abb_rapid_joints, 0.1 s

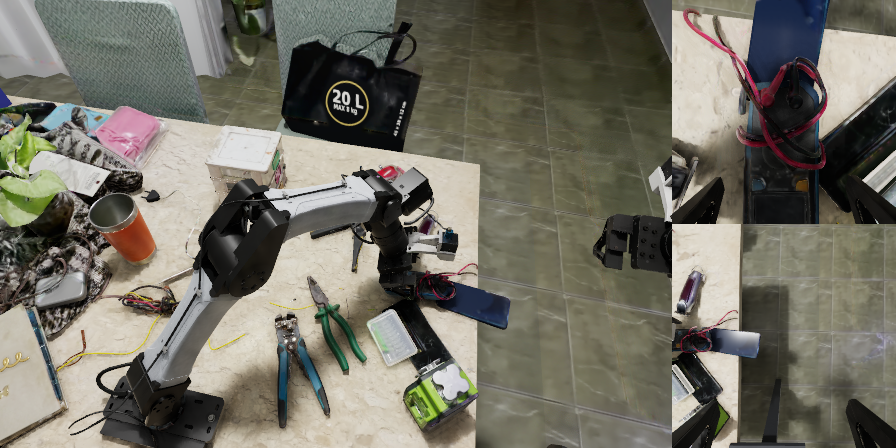R joints -14 77 96 -83 -7 -13, 279 -355 304, 45 2 -89, 1 -100 -1, 95. L joints -42 134 110 -53 24 42, 332 -75 50, -11 -45 -89, -99 -3 14, 91. Camera -104 -17 778, 59 13 -80, 21 -98 0
T_ROB_R: MoveAbsJ [-13.6,77.3,96.3,-82.9,-7.0,-12.5], vmax, fine, tool0;
T_ROB_R: g_MoveTo 94.6;
T_ROB_L: MoveAbsJ [-41.6,133.7,109.7,-52.6,24.1,41.9], vmax, fine, tool0;
T_ROB_L: g_MoveTo 91.4;

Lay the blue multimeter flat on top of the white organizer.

T_ROB_L: MoveAbsJ [-41.7,134.6,107.4,-49.4,23.7,41.6], vmax, fine, tool0;
T_ROB_L: g_MoveTo 92.4;
